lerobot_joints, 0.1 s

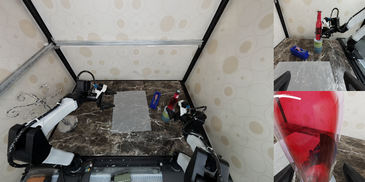R joints -28 66 17 34 -56 -10, 314 -310 181, 86 49 -13, 49 -87 -5, 84. L joints -12 89 67 -20 74 40, 313 79 277, 0 -98 -18, -100 -1 2, 94. Camera -58 -57 797, 64 -1 -77, -1 -100 1
{"right_j1.pos": -27.9, "right_j2.pos": 66.1, "right_j3.pos": 17.3, "right_j4.pos": 33.9, "right_j5.pos": -56.4, "right_j6.pos": -10.4, "right_grip.pos": 88, "left_j1.pos": -12.4, "left_j2.pos": 88.7, "left_j3.pos": 66.9, "left_j4.pos": -20.3, "left_j5.pos": 74.3, "left_j6.pos": 39.6, "left_grip.pos": 99}

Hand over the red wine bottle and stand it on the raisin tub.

{"right_j1.pos": -28.8, "right_j2.pos": 63.5, "right_j3.pos": 17.5, "right_j4.pos": 33.9, "right_j5.pos": -58.8, "right_j6.pos": -10.0, "right_grip.pos": 90, "left_j1.pos": -12.4, "left_j2.pos": 88.7, "left_j3.pos": 66.9, "left_j4.pos": -20.3, "left_j5.pos": 74.3, "left_j6.pos": 39.6, "left_grip.pos": 100}
